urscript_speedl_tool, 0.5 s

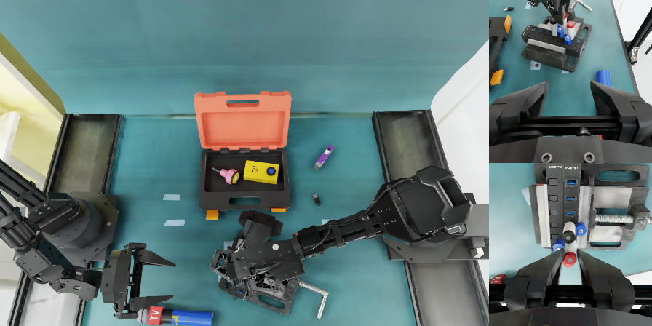R -7 761 69, 2 100 2, 95 -1 -32, 16. L -184 745 53, 85 53 1, 1 2 -100, 60. Camera 873, -2 91 42, 100 2 0

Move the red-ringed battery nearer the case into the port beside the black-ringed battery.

speedl(in_tool([-0.004, 0.003, 0.010, -0.01, 0.01, -0.01]), a=5) # right
rq_move(255) # right
speedl(in_tool([0.000, 0.000, 0.000, 0.00, 0.00, 0.00]), a=5) # left
rq_move(50) # left
